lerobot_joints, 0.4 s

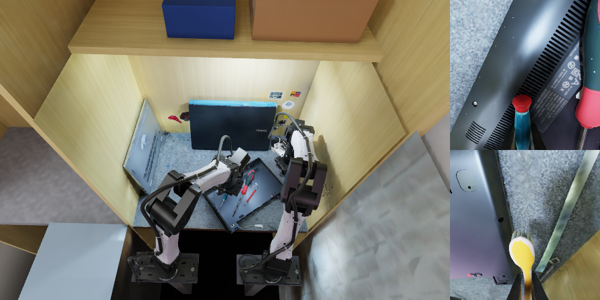R joints -12 117 93 -69 1 -40, 365 -260 67, -5 0 -100, 46 -89 -2, 9. L joints -37 105 69 -44 -2 -12, 294 -30 37, 16 -7 -98, -42 -91 -1, 13. Camera -146 -5 973, 56 -1 -83, 2 -100 2
{"right_j1.pos": -12.1, "right_j2.pos": 116.6, "right_j3.pos": 92.7, "right_j4.pos": -69.1, "right_j5.pos": 0.9, "right_j6.pos": -39.5, "right_grip.pos": 9, "left_j1.pos": -36.7, "left_j2.pos": 105.2, "left_j3.pos": 68.6, "left_j4.pos": -44.2, "left_j5.pos": -2.0, "left_j6.pos": -11.8, "left_grip.pos": 15}

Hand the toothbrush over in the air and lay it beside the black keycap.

{"right_j1.pos": -11.9, "right_j2.pos": 112.9, "right_j3.pos": 95.8, "right_j4.pos": -74.1, "right_j5.pos": -2.1, "right_j6.pos": -20.0, "right_grip.pos": 0, "left_j1.pos": -36.7, "left_j2.pos": 105.2, "left_j3.pos": 68.6, "left_j4.pos": -44.2, "left_j5.pos": -2.0, "left_j6.pos": -11.8, "left_grip.pos": 0}
